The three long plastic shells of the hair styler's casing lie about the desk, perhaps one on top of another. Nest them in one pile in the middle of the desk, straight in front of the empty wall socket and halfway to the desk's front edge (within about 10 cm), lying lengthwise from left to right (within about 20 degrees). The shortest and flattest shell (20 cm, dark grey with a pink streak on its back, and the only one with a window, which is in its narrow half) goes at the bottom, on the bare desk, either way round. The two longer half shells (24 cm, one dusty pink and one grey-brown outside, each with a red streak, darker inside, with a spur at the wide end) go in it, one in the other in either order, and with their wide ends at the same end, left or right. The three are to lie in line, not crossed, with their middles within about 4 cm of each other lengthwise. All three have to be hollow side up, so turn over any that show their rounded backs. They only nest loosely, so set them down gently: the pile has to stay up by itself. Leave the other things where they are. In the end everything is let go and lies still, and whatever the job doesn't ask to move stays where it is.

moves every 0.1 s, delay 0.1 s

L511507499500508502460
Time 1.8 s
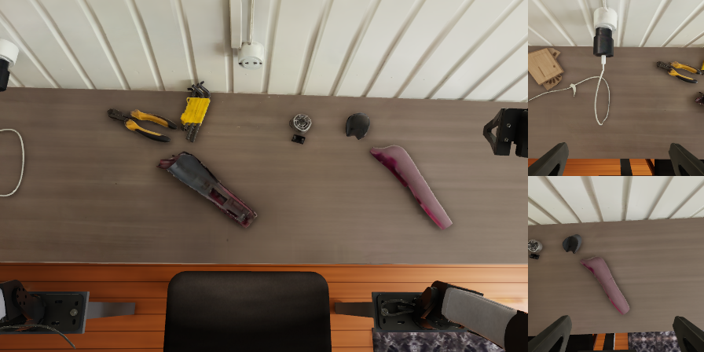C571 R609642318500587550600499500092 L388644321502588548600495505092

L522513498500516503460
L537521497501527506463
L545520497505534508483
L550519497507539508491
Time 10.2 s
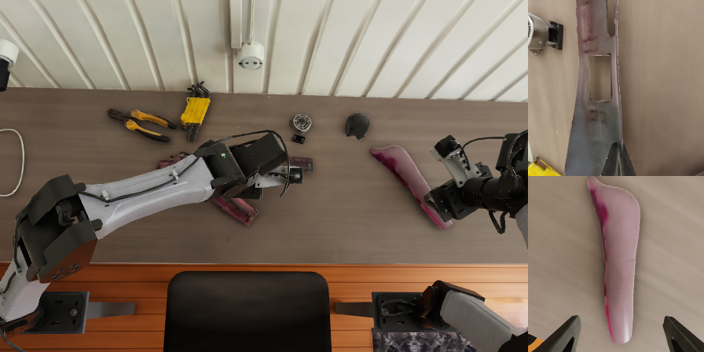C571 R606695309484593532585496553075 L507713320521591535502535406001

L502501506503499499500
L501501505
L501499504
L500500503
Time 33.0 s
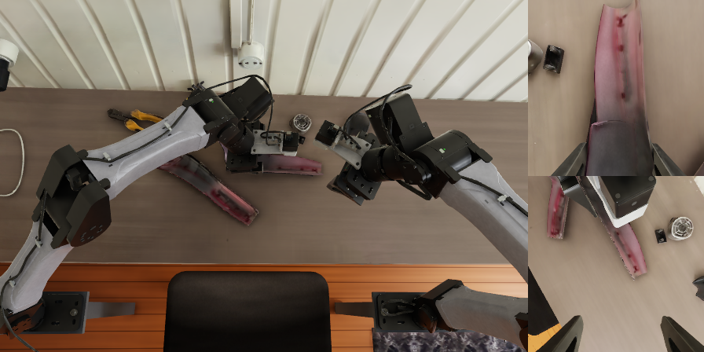C571 R549681315459589519545502589071 L510710325542591495497496400055

L499510504
L498509504
L498509504
L498509504
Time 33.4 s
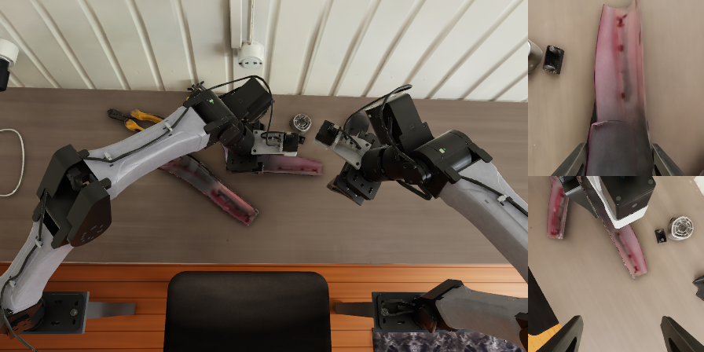C571 R549681315459589519545502589071 L511711326543590496497496400055

L498508503
L498505503
L499503501
L498502500
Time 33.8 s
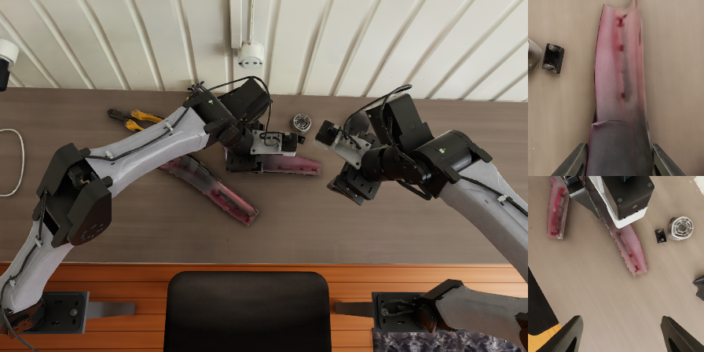C571 R549681315459589519545502589071 L511713326544590496496497400055

L498502499
L498502500
L498502500
L498502499
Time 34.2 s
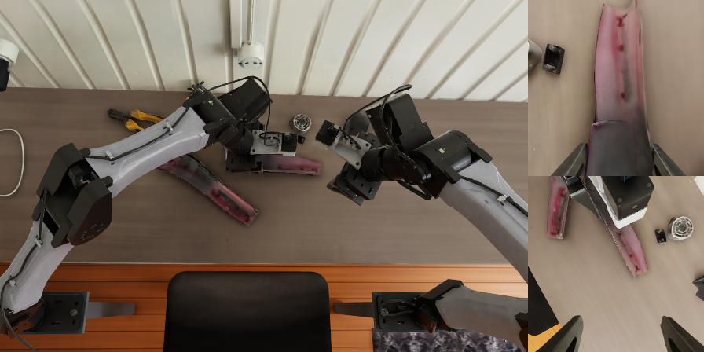C571 R549681315459589519545502589071 L511713327544590496496497400055

L498502499
L498502499
L498502499
L498502499
L498501499
L498501499
L498501499
L498501499
L498501499
L498501500
hold
L499501500500500500538
L500500500500500500538
L500500500500500500532
L503495501
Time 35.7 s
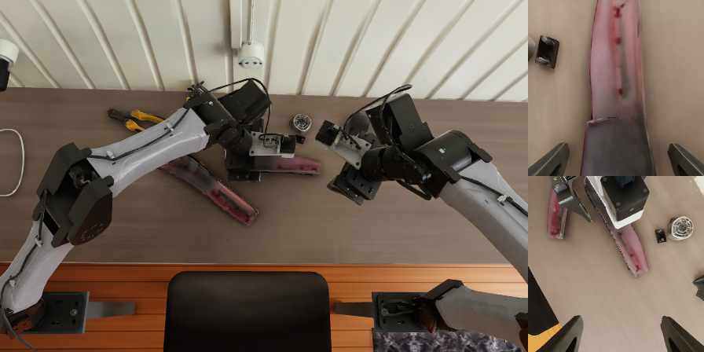C571 R549681315459589519545502589071 L509714326542591496497497400091

L504495501
L504495501
L504495501
L503477501
L501459501
L493445499
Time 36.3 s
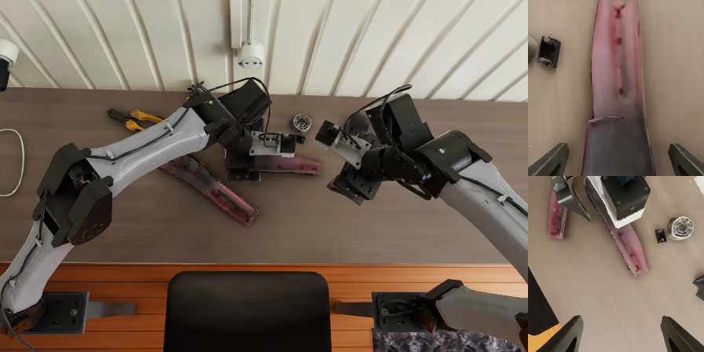C571 R549681315459589519545502589071 L510712327542591496497497400091

L481443495499499499500
R486503500500501499500 L458454488498497500500
R473505500500502498500 L443453484500495498500
R454509502500505497500 L435453482502494495500
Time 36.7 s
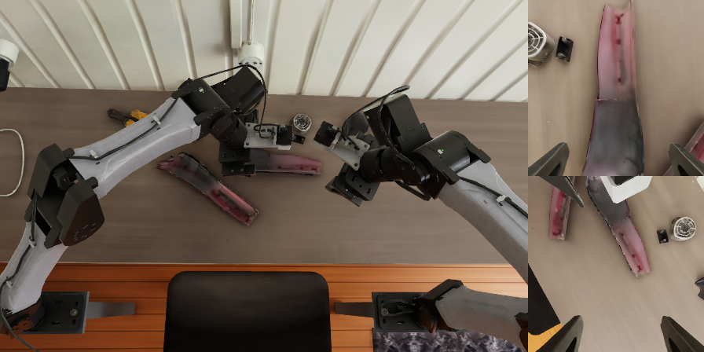C571 R547682313459589517544503590071 L503704325539592494499494400091

R444508510502508497500 L440454486504494492500
R435502519506511498500 L447460490506495490500
R432498523508513500500 L448467490506495491500
R432497523508514500500 L447470488505496491500
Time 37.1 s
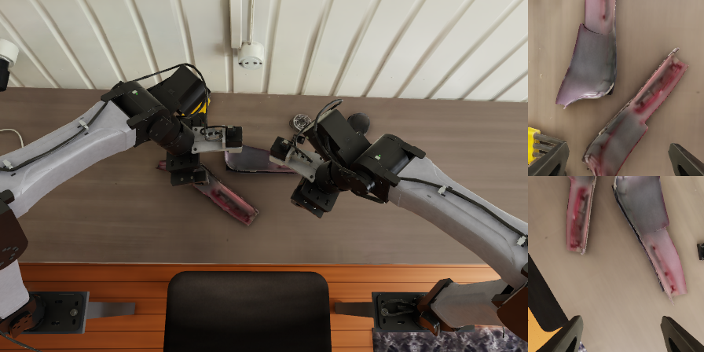C571 R529688309465593511544505590071 L480695318538592496509492401091

R433499522508515500500 L447470488506496491500
R433501521507514499500 L446470487506496491500
R434503518506514499500 L445471485506496492500
R440503516505513498500 L444474484505497493500
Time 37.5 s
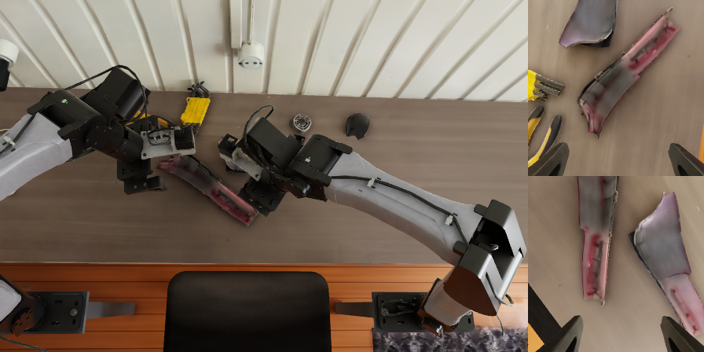C571 R507691310468593517551502586071 L460690314540591501517494402091

R449504513504512496500 L442477480503497494500
R462503511503511496500 L462483482501500495500
R472504510503510495500 L482489483500502497500
R488502509503508496500 L499494486500504497500
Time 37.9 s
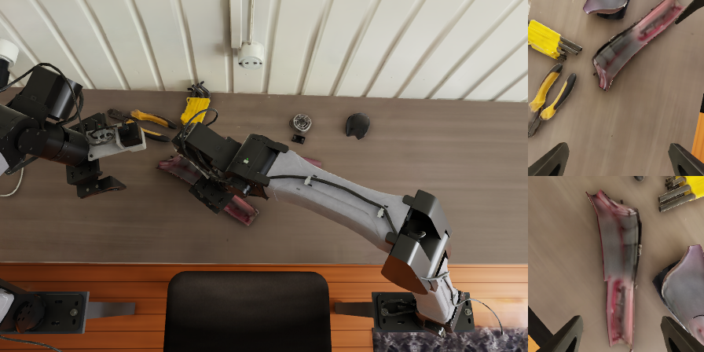C571 R487693311470593520557501582071 L443684313543590509525498403091

R498501508503506496500 L502496487499504497500
R504499508503504497500 L502496488500504497500
R503498509503503498500 L502495488500503497500
R500497510504502499500 L502495490500502497500
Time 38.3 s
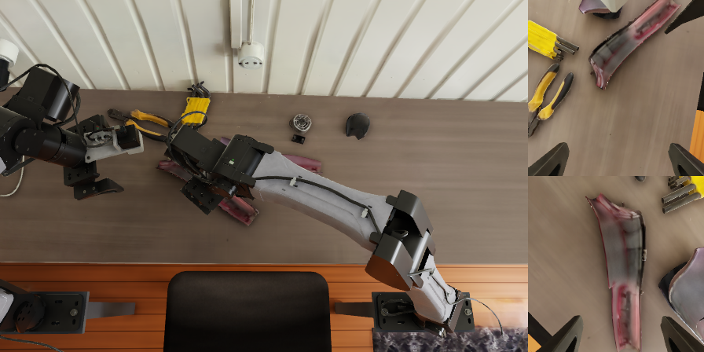C571 R485694311473594520560500580071 L443684312544589507523497403091

R500497510504502499500 L502494494
R499498509503502499500 L502497497
R500500506
R501501504
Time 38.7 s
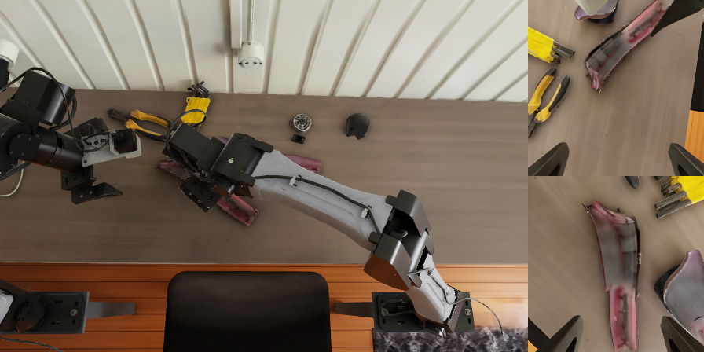C571 R485693313474594523561498579071 L443683310546588507521497402091

R502502502
hold
hold
hold
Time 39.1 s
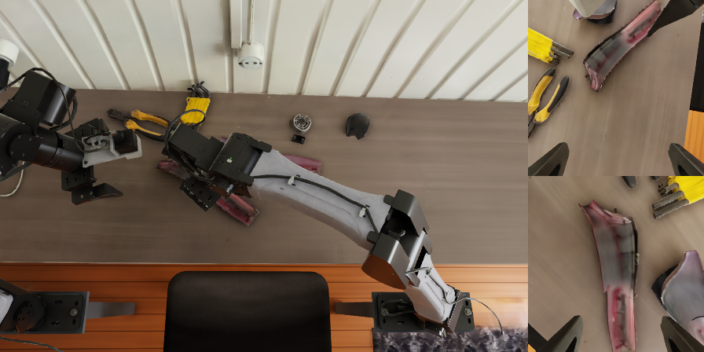C571 R485694313475594524562496579071 L444683309547588507521496402091

R495514503500499501494
R491525506499498502494
R489534507498497502500
R490530505498497502500
R491528505498496503500
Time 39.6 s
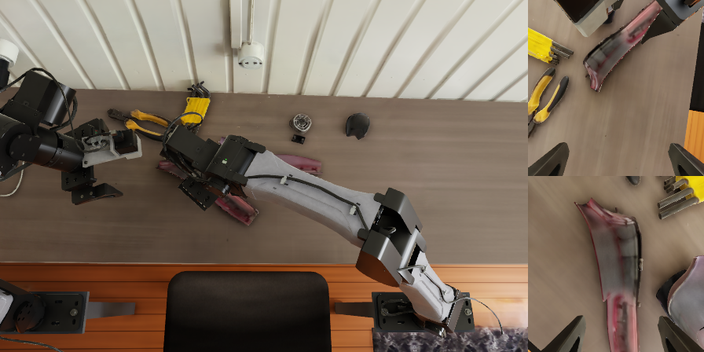C571 R484699314476594523562496579066 L444683309547588507521496402091

R491522505498496504500
R490521505499496504500
R491521504498496504500
R492520502498496503500
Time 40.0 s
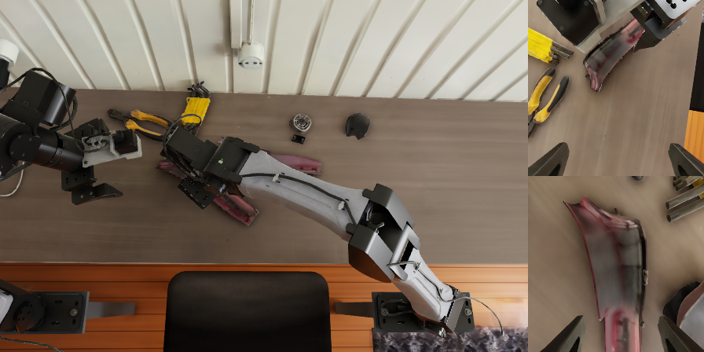C571 R482705316475594523561497579066 L444683309547588507521496402091

R493518501498495503500
R494516501498496503500
R494516501498496503500
R495516501498496502500
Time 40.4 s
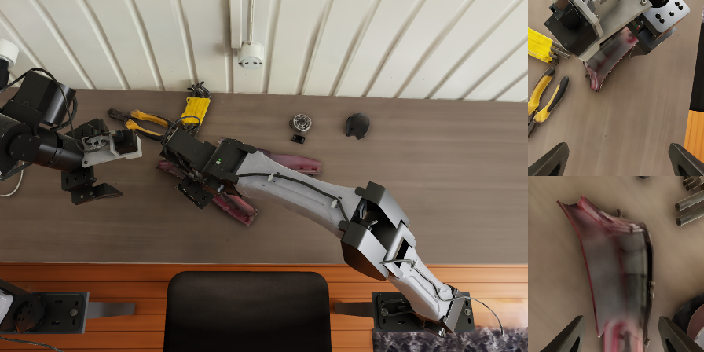C571 R481708316474594522561498580066 L444683309547588507521496402091

R496516501498496502500
R497513500498496502500
R497508500499497502500
R497506500499497502500
